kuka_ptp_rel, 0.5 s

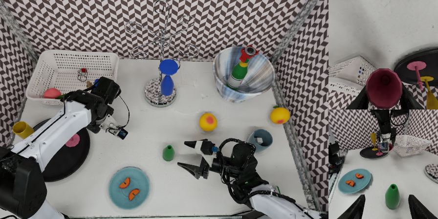R joints 20 66 10 41 -49 -11, 221 -92 136, 35 92 -18, 93 -36 -1, 71. L joints -23 100 79 -55 -20 101, 362 217 108, 31 23 -92, -83 54 -14, 47. Camera -12 4 851, 49 -4 -87, -2 -100 3

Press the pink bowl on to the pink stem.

R: GRIP(71.6)
L: PTP_REL {A1 8.89, A2 -10.04, A3 -2.68, A4 -2.57, A5 10.42, A6 -9.17}
L: GRIP(2.7)
